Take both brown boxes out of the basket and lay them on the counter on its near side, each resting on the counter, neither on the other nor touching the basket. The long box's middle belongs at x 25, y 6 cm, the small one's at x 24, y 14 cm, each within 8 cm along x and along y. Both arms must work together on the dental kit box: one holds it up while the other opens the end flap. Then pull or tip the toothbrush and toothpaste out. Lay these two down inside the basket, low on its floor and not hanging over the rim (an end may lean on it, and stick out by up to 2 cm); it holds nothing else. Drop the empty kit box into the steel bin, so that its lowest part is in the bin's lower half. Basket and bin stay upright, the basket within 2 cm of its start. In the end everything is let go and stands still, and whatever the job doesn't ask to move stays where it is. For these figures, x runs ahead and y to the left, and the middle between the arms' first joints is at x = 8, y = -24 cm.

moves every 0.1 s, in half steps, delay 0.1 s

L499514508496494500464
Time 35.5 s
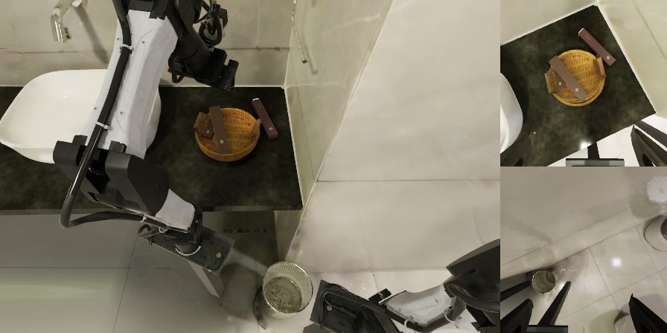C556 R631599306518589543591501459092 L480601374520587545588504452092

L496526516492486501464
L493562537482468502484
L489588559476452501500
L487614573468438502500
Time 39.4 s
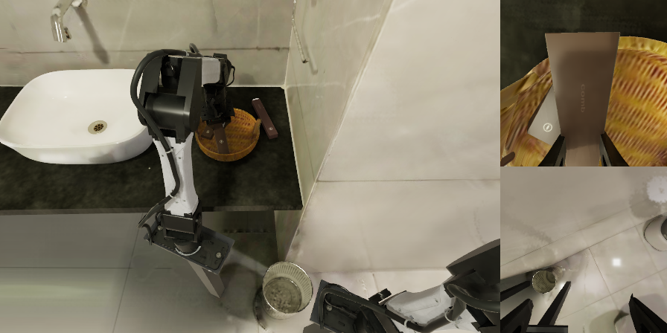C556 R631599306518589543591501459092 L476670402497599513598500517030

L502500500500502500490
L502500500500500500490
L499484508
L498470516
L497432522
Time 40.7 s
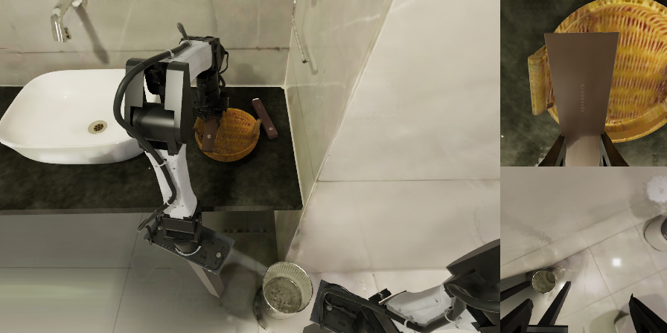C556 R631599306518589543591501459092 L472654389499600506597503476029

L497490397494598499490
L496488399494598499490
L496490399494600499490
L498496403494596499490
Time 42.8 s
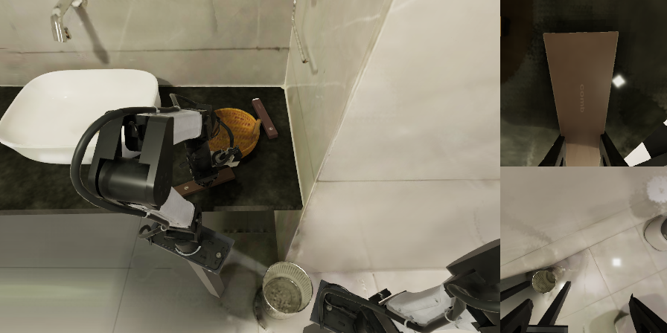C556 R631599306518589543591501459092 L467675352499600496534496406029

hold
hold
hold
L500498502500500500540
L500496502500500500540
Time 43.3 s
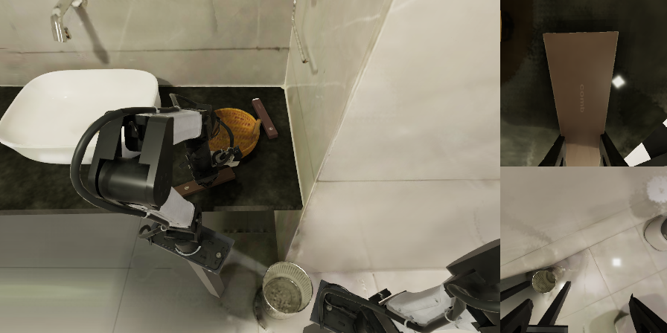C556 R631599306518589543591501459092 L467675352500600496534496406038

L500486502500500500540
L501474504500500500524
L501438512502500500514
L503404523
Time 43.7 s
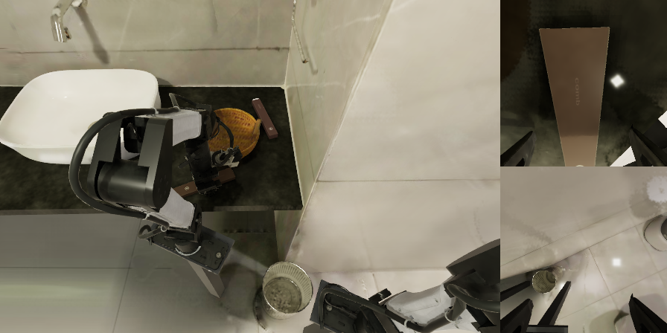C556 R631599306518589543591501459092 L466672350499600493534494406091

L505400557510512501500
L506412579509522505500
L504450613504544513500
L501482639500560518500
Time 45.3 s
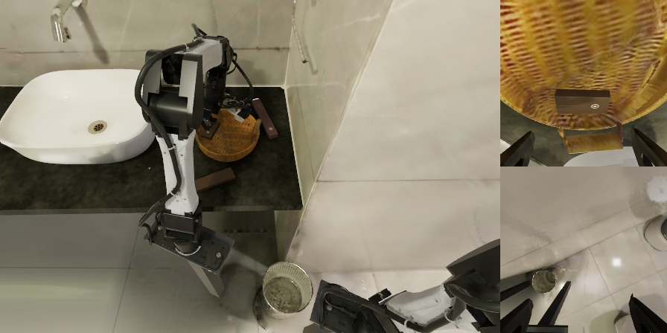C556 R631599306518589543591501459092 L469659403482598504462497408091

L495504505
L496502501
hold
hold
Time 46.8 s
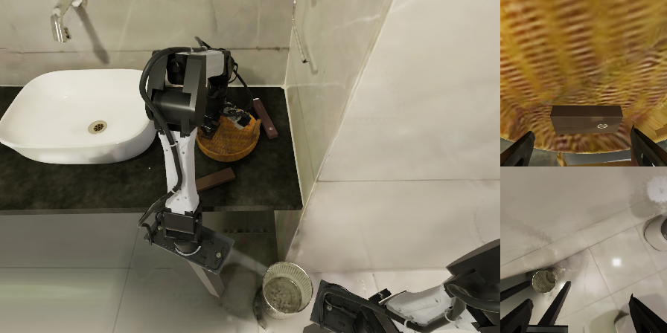C556 R631599306518589543591501459092 L468668405480598505459496409091

L490536487
L492524485
L494516487
L493514489
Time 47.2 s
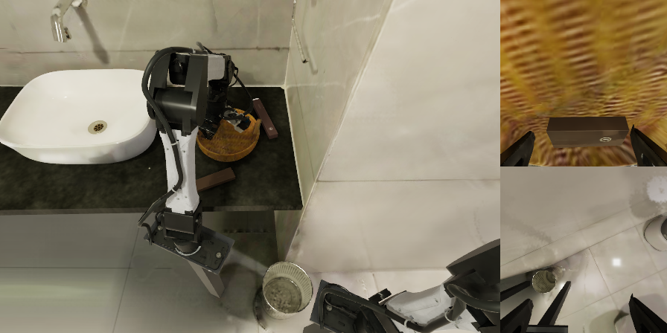C556 R631599306518589543591501459092 L468671405480598504458496409091

L493514489
L493514489
L495512489
L495508493
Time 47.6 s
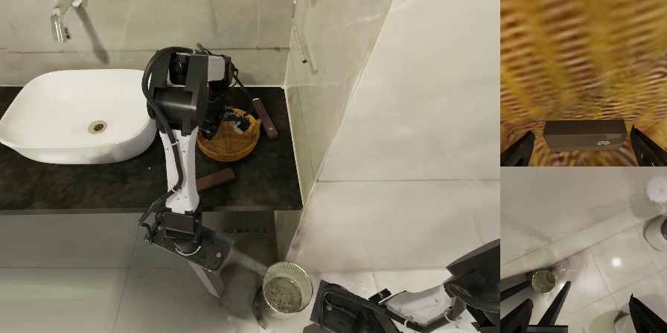C556 R631599306518589543591501459092 L468673404480598503458495409091

L496504498
hold
hold
hold
L498500500500498500469
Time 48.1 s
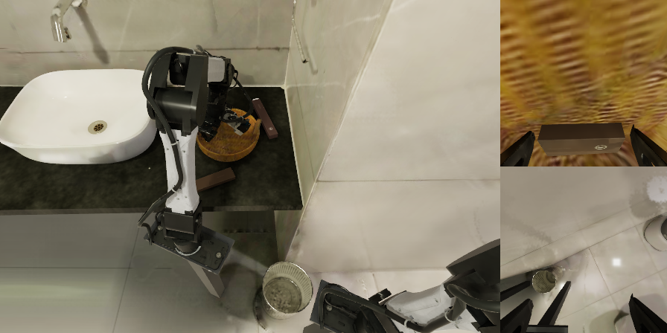C556 R631599306518589543591501459092 L467673403480598503458495409091

L498500500500498500469
L500500500500498500486
L500500500500498500491
L500500498500500500491
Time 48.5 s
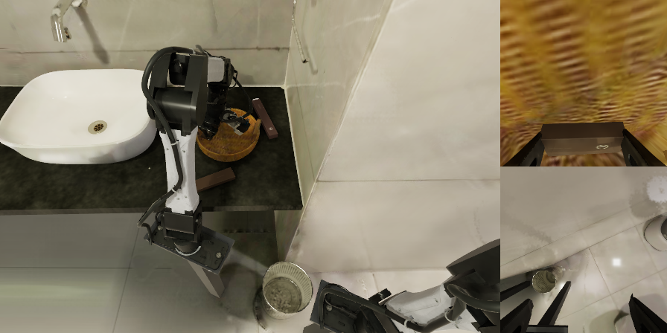C556 R631599306518589543591501459092 L467673403480598503459495409070

L500500500500500500491
L506484497
L515468494
L525428495
L531390498
L526370503515494496490
L513366494521488497490
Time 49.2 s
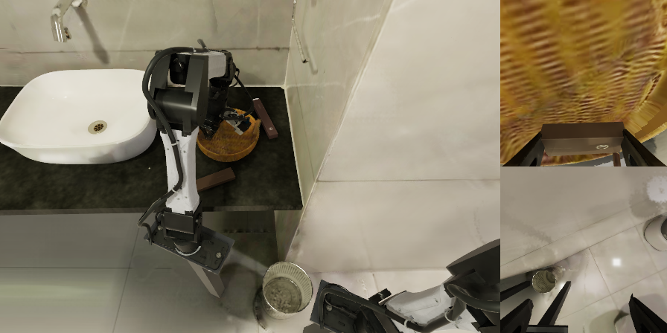C556 R631599306518589543591501459092 L469665399478598496459487410070

L473396456519472496490
L443428426516462498490
L417460393512452499490
L402478381508448499490
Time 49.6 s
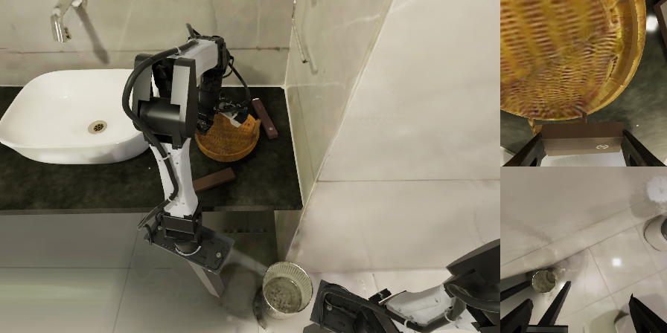C556 R631599306518589543591501459092 L461654386479598496474491404070

L400482379508446499490
L401482385510448501490
L408492394510452501490
L414502399510456501490
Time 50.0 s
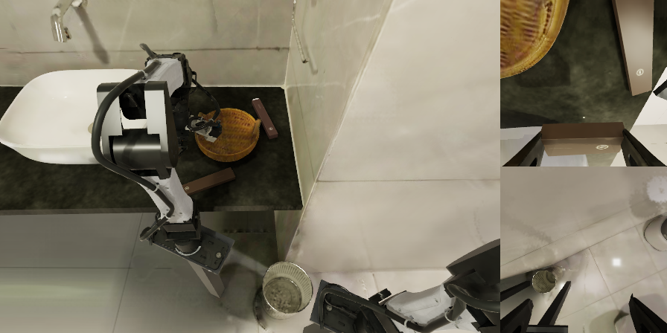C556 R631599306518589543591501459092 L444653364481598491504491400070

L435532423508468501490
L455558444506480503490
L478580467
L491590477
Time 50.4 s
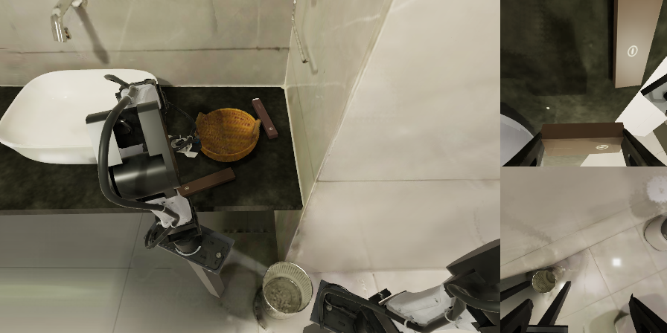C556 R631599306518589543591501459092 L435662354482598491522495402070

L498570488
L499552488
L499524496
L500506500
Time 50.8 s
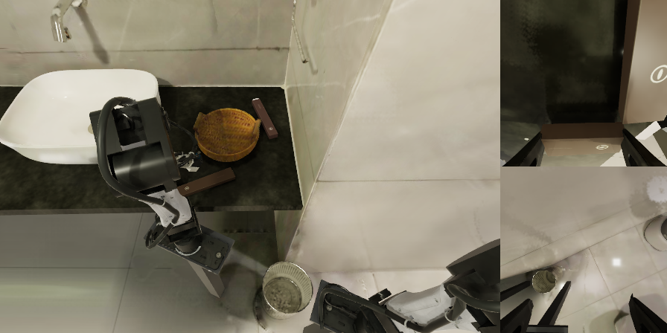C556 R631599306518589543591501459092 L434674352482598490522494403070

hold
L500496504
L498496504
L500496504
L500496504
L500496502
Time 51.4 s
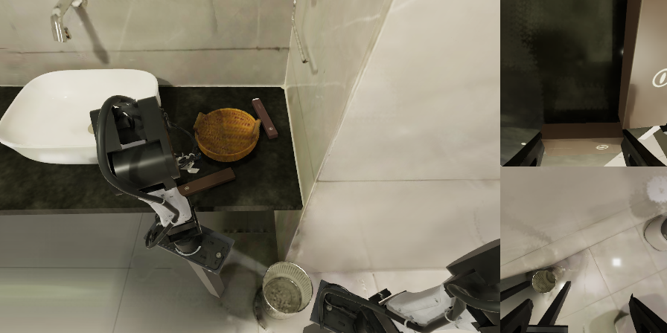C556 R631599306518589543591501459092 L434675351482598490521494402070

L500496502
L498496502
L500498502
L500498502
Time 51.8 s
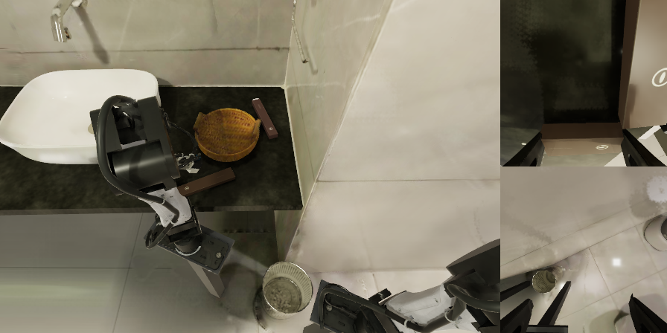C556 R631599306518589543591501459092 L434675351482598490521494402070

L500498502
hold
hold
hold
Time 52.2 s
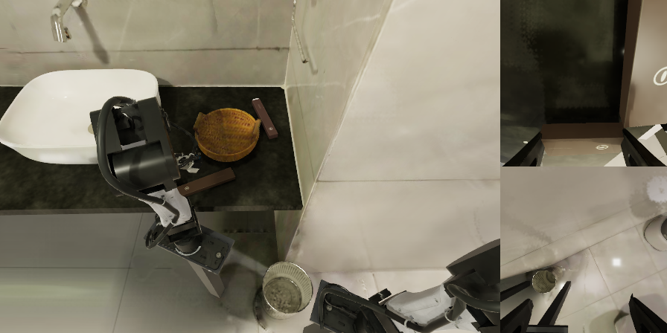C556 R631599306518589543591501459092 L434674352482598491521495402070

R487504494500500500460 L500498500500500500517
R473510491500498500460 L500498500500500500517
R436520476500496498460 L500488502500500500511
R406522464503492494460 L500478502
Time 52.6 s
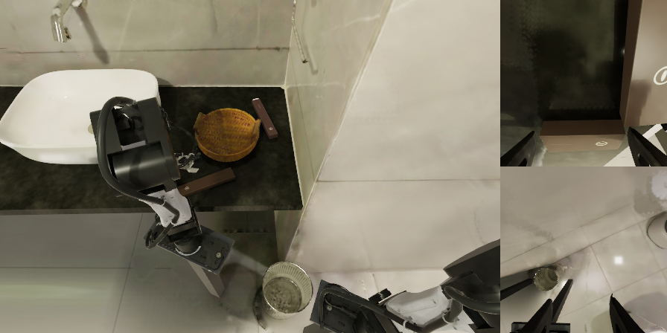C556 R628603304516590541591503459041 L434674352482598491521495402085

R379526455503490494460 L497444508
R368530455505486493479 L492412515
R363536471505478495500 L498392532510496499500
R361536483504470497500 L505388537515492496500
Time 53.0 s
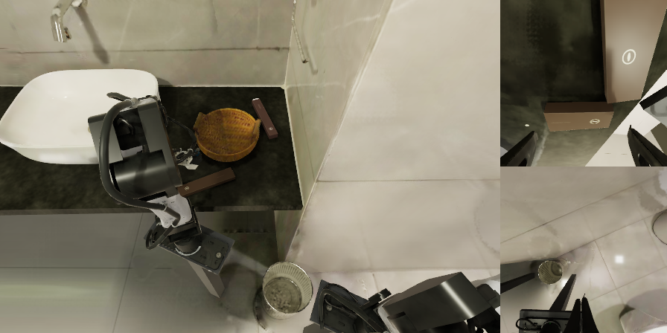C556 R606609295516589543593501463000 L434663351482598489521492402085

R357534502504462499500 L537414545520474486500
R353534514502456502500 L566438555527458475500
R353532518500456504500 L595462560531442464500
R359532517498462504500 L611472562534432456500
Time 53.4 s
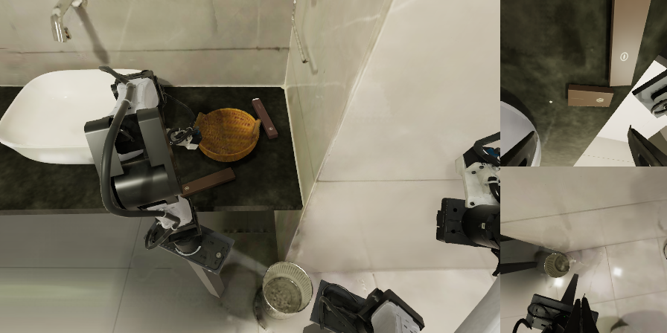C556 R580613297503587549600499496000 L441653357490599497532500405086

R366532512498466502500 L621474565536424450500
R373532502498470502500 L625474566537422448500
R379530497500472502500 L629478562535420446500
R380528495502470500500 L631488552531422445500
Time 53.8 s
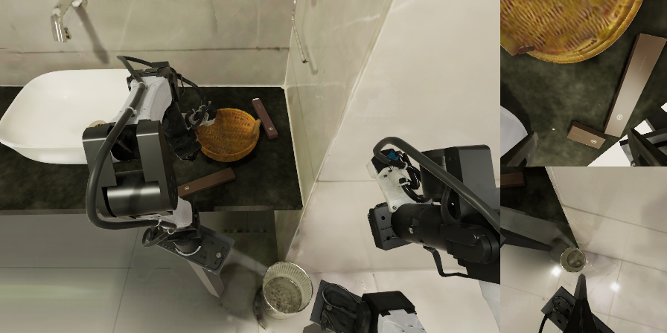C556 R556618299485587546595500530000 L457650367506598517557511419086

R386526496504470500500 L629496546531422447500
R389528498502470498500 L625500546530422449500
R421524500502480498500 L619506545530422453500
R447518502502488498500 L607512548531418462500
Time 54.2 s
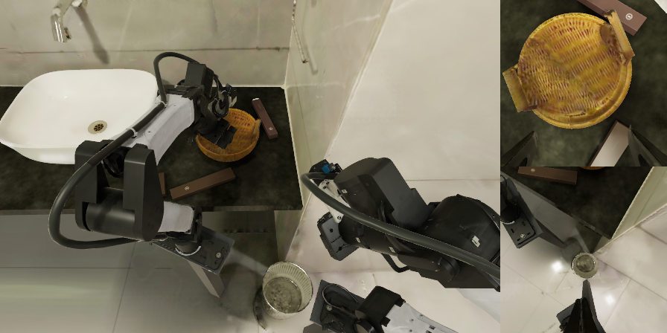C556 R533622298471587541582501557000 L484649380521584550582512445086

R479508503 L597516550532416466500
R494504503 L588522557536412470500
R501504504 L573534557533422478500
R501504504 L562540556532432484500
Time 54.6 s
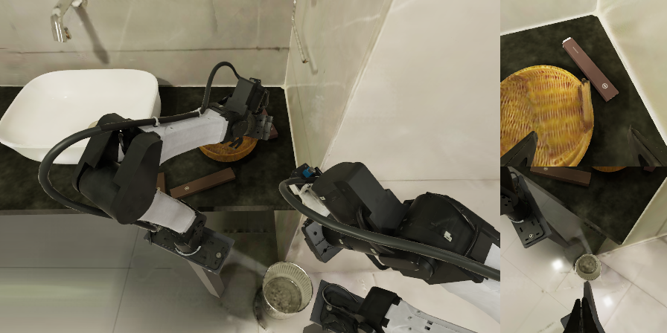C556 R531623298470586540581501559000 L505650388518569571595505470086

R501502504 L538536547525450493500
R501502504 L527522540519466496500
R501502504 L514496532515478496500
L509484523511486495500
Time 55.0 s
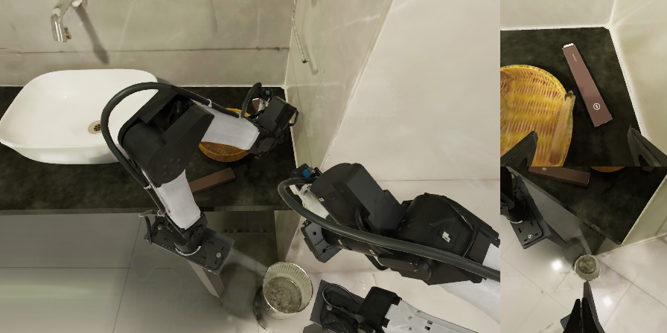C556 R531623298470586541581500558000 L513658395504559580599505491086

L506484517509490495500
L508488515507492495500
L510490513504494497500
L511492511
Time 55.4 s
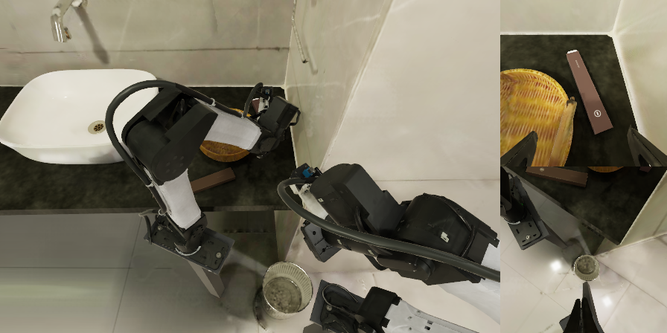C556 R531624299471586542582500557000 L513657396502557582600504494086

L507494509
L503498504
hold
hold
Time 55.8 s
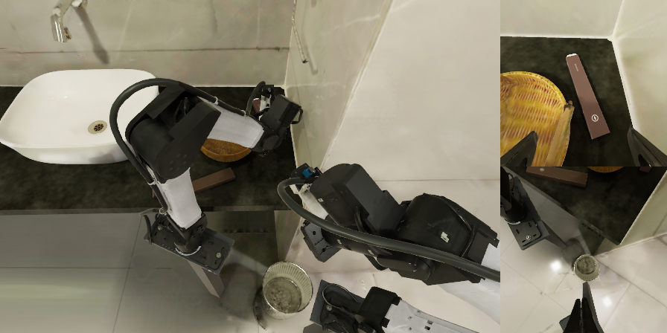C556 R531624299471586542582500557000 L514656397501556583600503496086

hold
hold
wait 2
L514512500499500494460
L526526499499500488460
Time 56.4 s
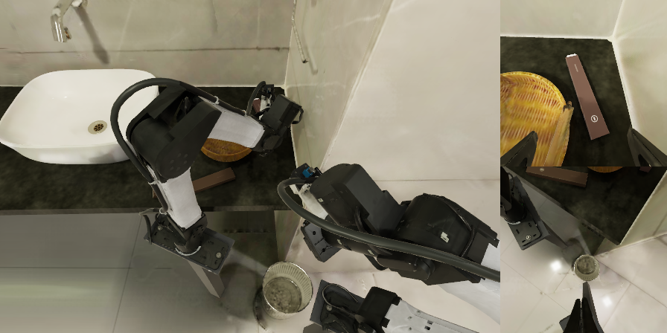C556 R531624299471586542582500557000 L514656397501556583600503496075

L532538500500500486482
L528546501500500486500
L516554504497500490500
L505562505495500495500
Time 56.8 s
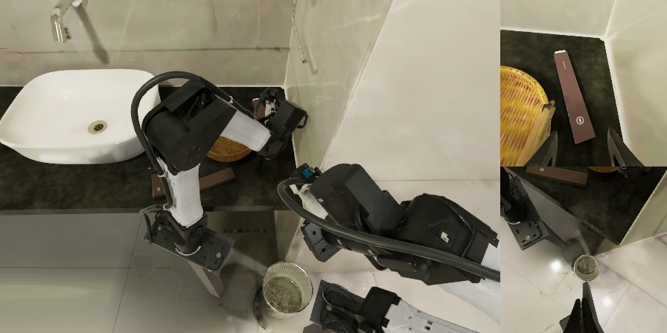C556 R531624299471586542582500557000 L520661399505554584600496497046

L498564504494502499500
L494564503494502501500
L492556503494502503500
L487552504492502503500
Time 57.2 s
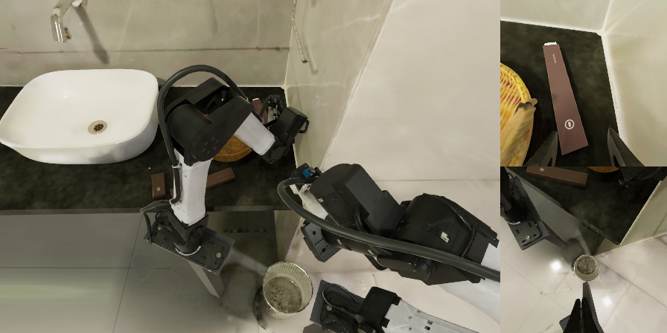C556 R531624299471586542582500557000 L523668401507553584600493497046

L485542508494502503500
L486536512
L489534507494504503500
L488534501491504505500
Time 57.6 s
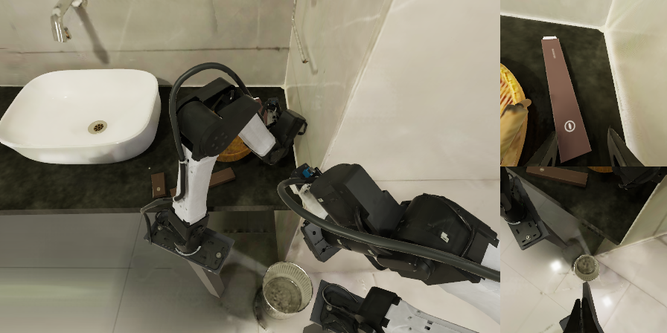C556 R531624299471586542582500557000 L523671403506552585600492498046

L486534496491504507500
L487532494491504507500
L487532494489504507500
L487532494489504505500
L487532494491504505500
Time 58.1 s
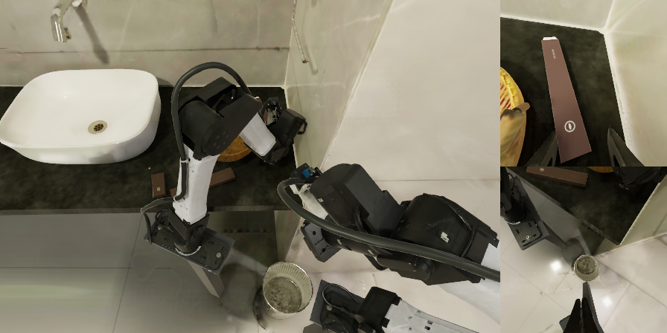C556 R531624299471586542582500557000 L523671404506552585600492497046

L489530491491504505500
L489530489491502505500
L489528489491502505500
L489528489491502505500
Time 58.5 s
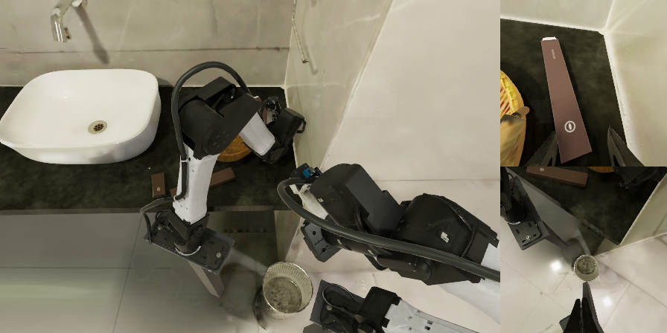C556 R531624299471586542582500557000 L522671404507552585600493497046

L489528489492502503500
L489528489492502503500
L490528487492502503500
L490528487492502503500
L490530487492502503500
L493518491492500503500
L497506494492500503500
L499496494492500501500
L499490492494502499500
